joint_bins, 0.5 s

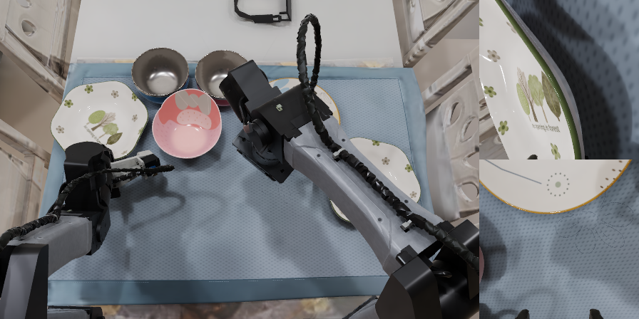R joints 33 94 80 -66 7 72, 292 -67 147, 22 -1 -98, -63 -77 -13, 37. L joints -2 85 20 26 -10 82, 343 246 37, 77 14 -62, -61 -11 -78, 26. Camera -1 0 850, 38 -3 -92, -1 -100 3

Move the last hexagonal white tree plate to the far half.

130 140 130 114 150 101 103 120 63 126 54 122 123 81
